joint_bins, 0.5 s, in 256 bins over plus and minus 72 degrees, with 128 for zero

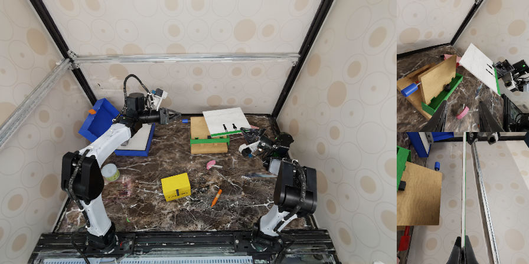R joints -16 96 44 60 -67 -82, 414 -268 253, 64 77 5, 0 -7 100, 4. L joints -16 108 92 -7 50 -18, 465 36 309, 36 -90 -24, -71 -43 56, 38. Camera -127 -55 897, 64 -1 -77, -1 -100 0

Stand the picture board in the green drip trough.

128 128 128 128 128 128 0 135 137 157 111 148 94 87
